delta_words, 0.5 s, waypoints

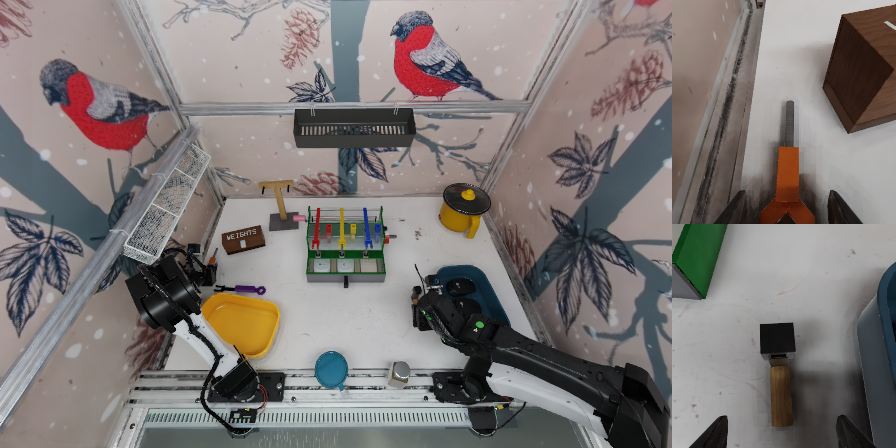R 259 781 348, -6 72 69, 100 0 9, 66. L -469 827 524, -1 53 85, 100 3 0, 50. Camera 848, -1 75 66, 100 1 0

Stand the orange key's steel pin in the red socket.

R right 0 L down 12 away 1 tipaway 0 close 1
